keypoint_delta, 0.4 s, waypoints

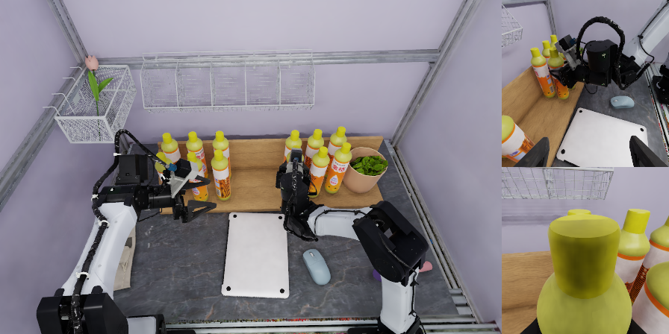R 137 711 601, 15 10 98, 99 -2 -15, 45. L -110 605 411, 92 28 27, 28 -2 -96, 75. Camera 898, 0 77 64, 100 0 0

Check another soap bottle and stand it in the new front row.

R501512498479497504520497498 L503504500503500510490498515
